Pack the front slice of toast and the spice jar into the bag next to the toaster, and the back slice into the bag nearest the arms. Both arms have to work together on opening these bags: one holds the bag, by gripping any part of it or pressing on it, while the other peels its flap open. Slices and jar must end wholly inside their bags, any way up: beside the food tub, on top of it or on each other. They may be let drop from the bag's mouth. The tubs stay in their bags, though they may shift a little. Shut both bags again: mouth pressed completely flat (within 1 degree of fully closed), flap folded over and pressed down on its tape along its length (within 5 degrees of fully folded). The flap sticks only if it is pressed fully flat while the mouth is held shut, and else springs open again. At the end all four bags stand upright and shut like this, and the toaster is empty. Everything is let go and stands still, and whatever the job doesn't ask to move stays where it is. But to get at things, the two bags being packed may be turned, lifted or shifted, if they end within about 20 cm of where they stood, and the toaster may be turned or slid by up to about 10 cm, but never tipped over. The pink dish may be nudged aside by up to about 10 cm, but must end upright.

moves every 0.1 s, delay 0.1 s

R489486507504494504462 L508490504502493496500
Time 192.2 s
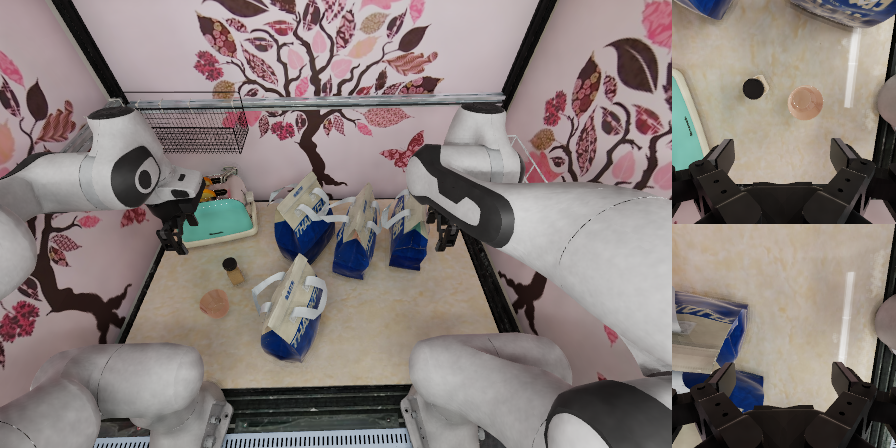C549 R558646366499600495504495400085e562559251 L404645363501600498505498400085e408558246

R479472513507488507462 L515479508503487492500
R466469520510484510465 L523477513504482490500
R459473523511482511474 L527479514504481489500
R462483520509485510483 L525485511503483490500
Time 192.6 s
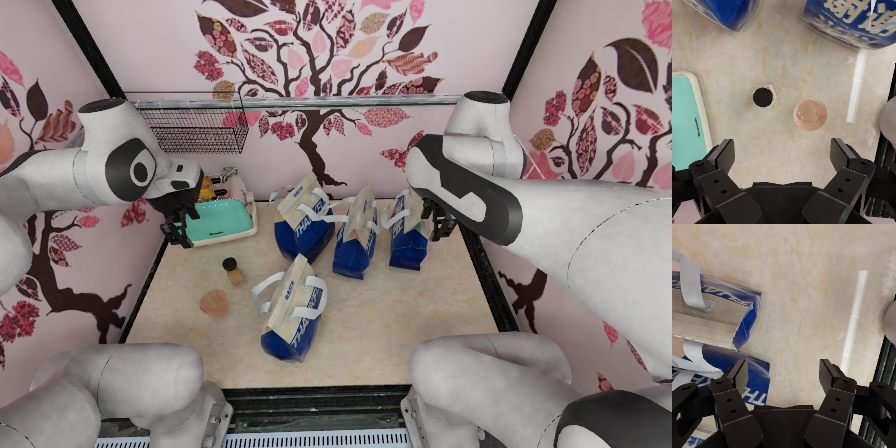C549 R551638371493600503516504401055e564559250 L409639366509600503518502402085e408559245

R461492521508485510492 L528491512503484491500
R460497524508485510500 L530495514503484491500
R459500526507485510500 L531497515503484491500
R457503528507485510500 L532499516503484490500
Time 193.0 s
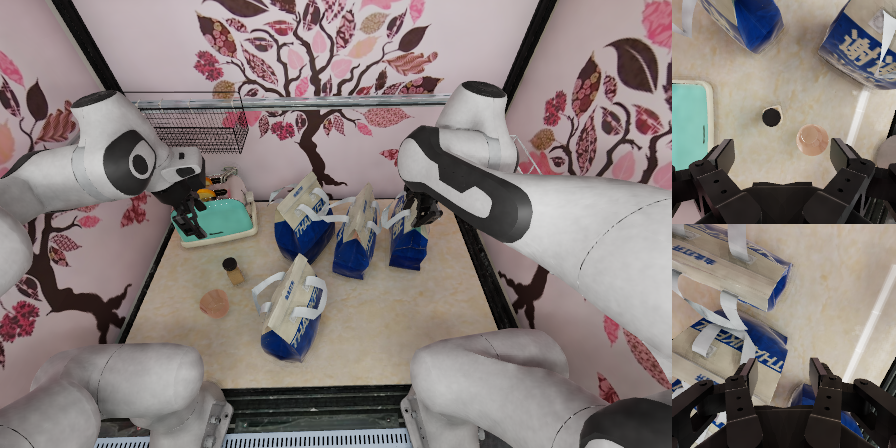C549 R540635376483598511529515405047e568559251 L416636370517598509532503405085e409559245

R456504529507485509500 L533501517503483490500
R456504530507485509500 L533504517502484490500
R456504531507485509500 L533506517502483491500
R455503531507485509500 L533508517502483490500
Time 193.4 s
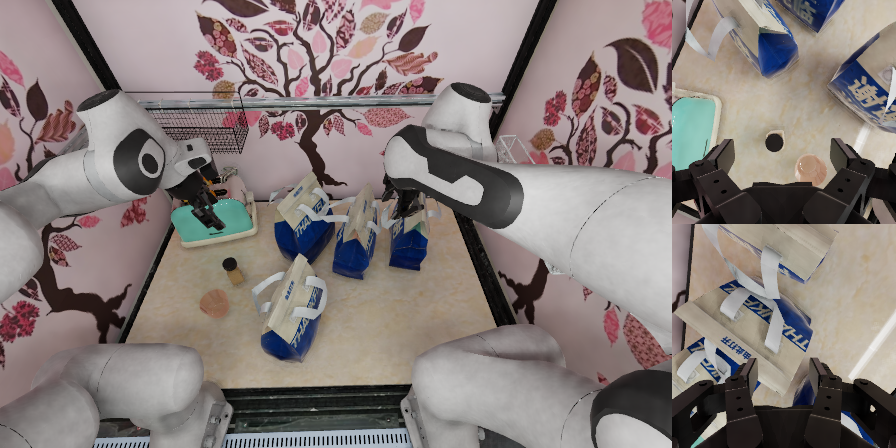C549 R527635383473595516540526412047e570556257 L425634375524596517547504412085e409559246

R456503531507485509500 L532508517502484491500
R456504532507485509500 L531510516502484490500
R455504532507485509500 L530512515502483490500
R456504532507485508500 L529513514502483490500
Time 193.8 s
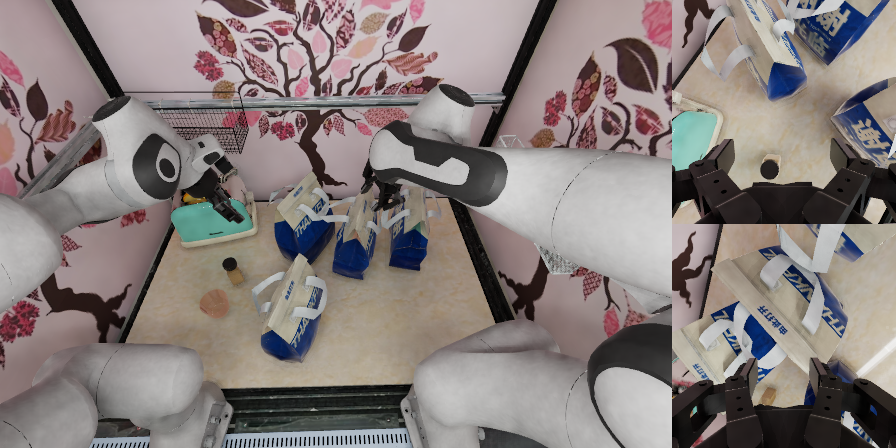C549 R516635389464591518548535420047e571554265 L433635380529593523558502419085e409558247

R456504533508485508500 L527516513502483491500
R455504533508485508500 L525518513502483491500
R456504533508486508500 L524520512502484491500
R456505533508486508500 L522524511502484490500
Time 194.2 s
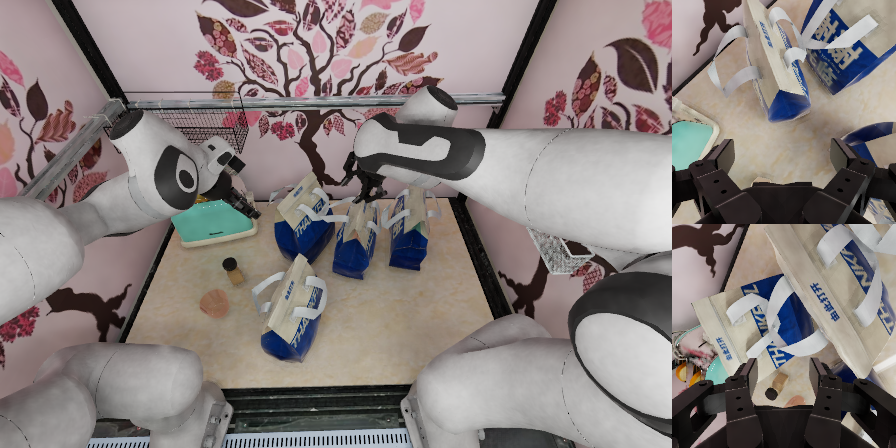C549 R502634397452585520556547432047e569552276 L441638385533588533571499430085e409557249

R455506534509485508500 L521527510502483490500
R457507533509486508500 L519528509502483490500
R457512534509485508500 L518532508502483490500
R460515532509486507500 L516534508502483491500
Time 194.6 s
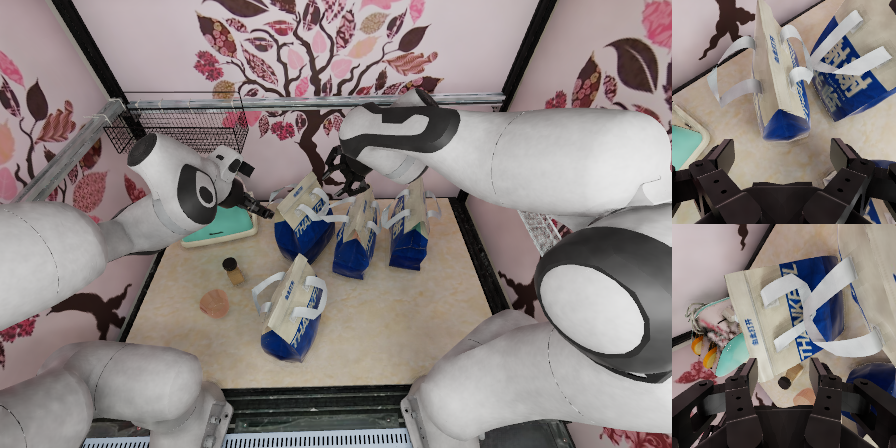C549 R490635403441579518560558444047e565551286 L447644388537583542581494441085e409555254

R464517531509487507500 L513534507502484492500
R475514524507491504500 L509527504500489494500
R481516520506492503500 L505519502499493497500
R485516517506493503500 L501511502499497499500
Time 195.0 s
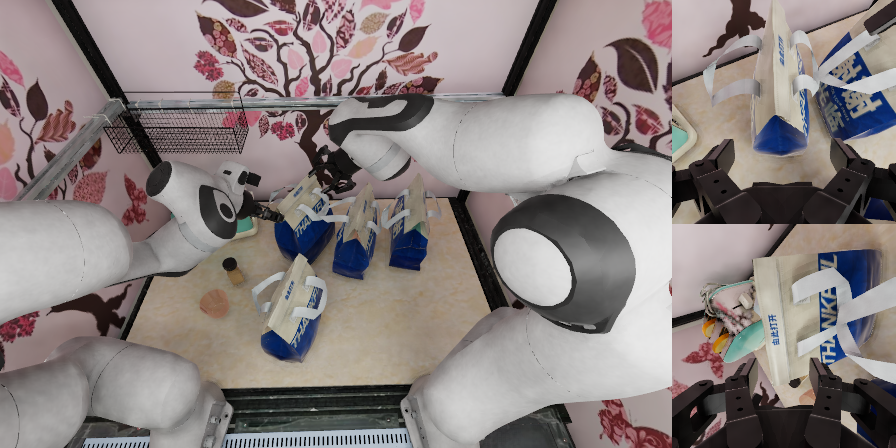C549 R481639409435574517562565455047e559551295 L450651389537580548587489452085e408554259

R486516514505493504500 L499506502
R487516512505494503500 L499504502
R488515510504494503500 L499504501
R489513509503495503500 L500504501
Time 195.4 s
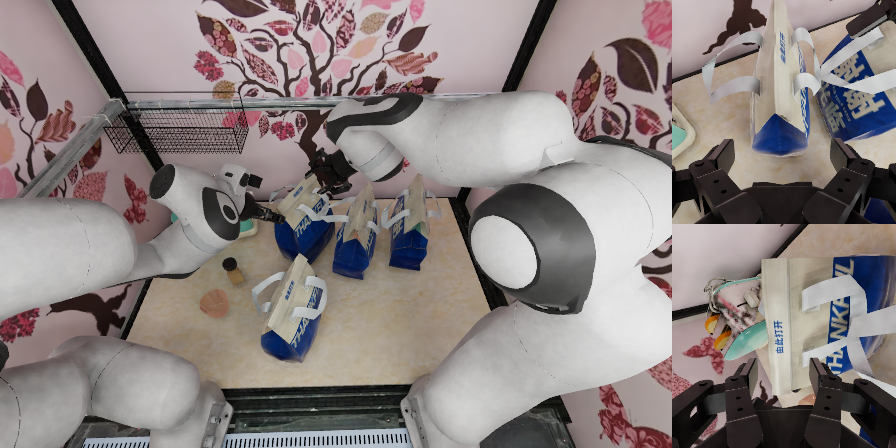C549 R479642411432571517562568461047e556552299 L450651390536580548587489452085e408553261

R489512508502495503500 L500504501
R490511507502495503500 L500504501
R490511507502495502500 L500504501
R491509506502496502500 L500504501
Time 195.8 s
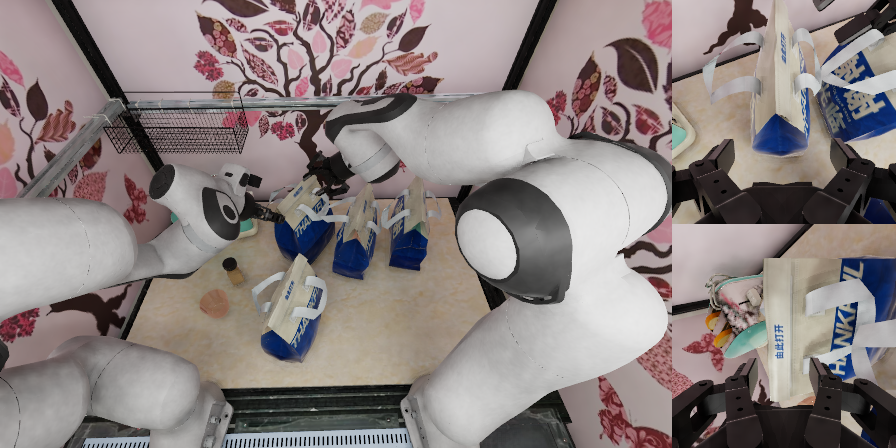C549 R477645413430569516562571465047e554553302 L450651390536580548587489453085e408553261

R492507505501497502500 L500504501e505499503
R494504504 L501503501e505500502
R495503503
R495503503
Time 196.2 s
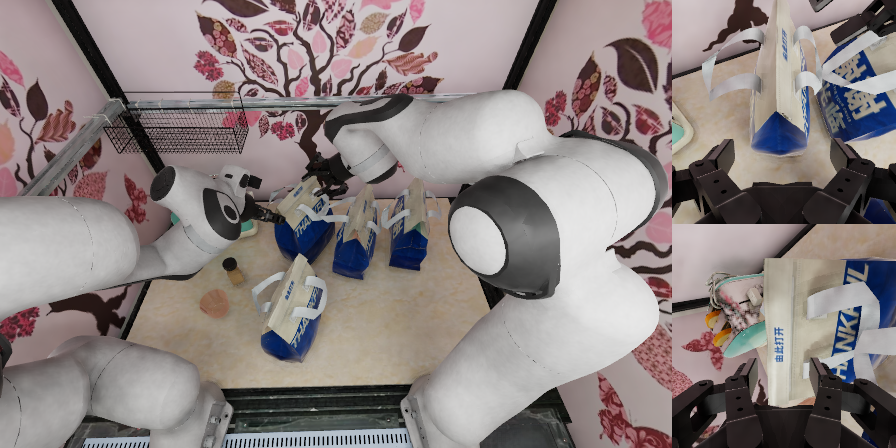C549 R476646413429569516562571466047e553553303 L450653389537580548588487454085e408553261

R495503503 L499499502
R495503503 L498499502
R495503503 L499499502
R496504502 L499499502
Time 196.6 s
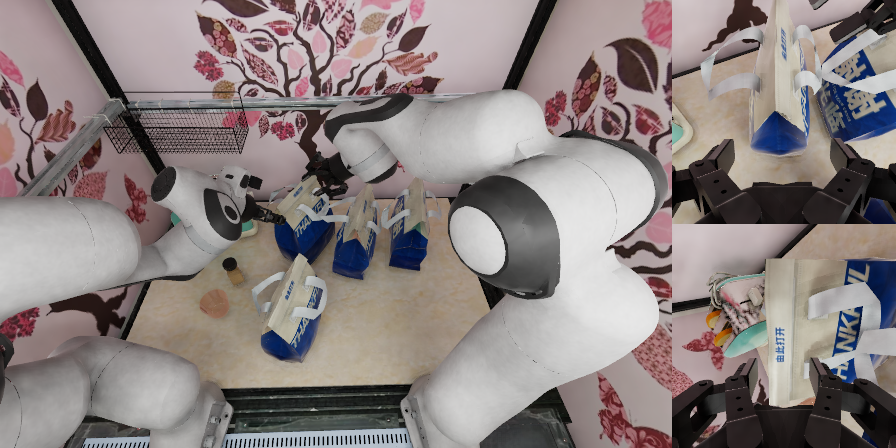C549 R476645413429569516561571466047e553553303 L450653389537580548588488454085e408553261

R496504502 L499499502
R498503502 L499499502
R498502501 L499499502
R498501501 L499499502
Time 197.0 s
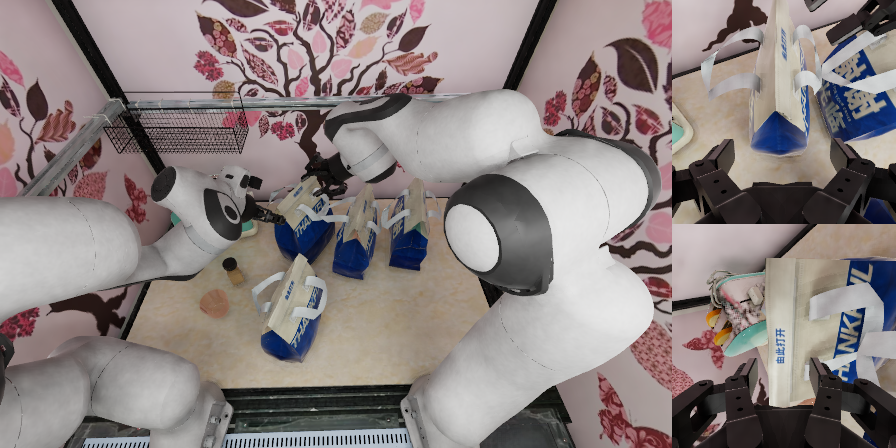C549 R476646414428568515561572467047e552553304 L450653389536580548588488453085e408553261

L499499502
hold
hold
hold
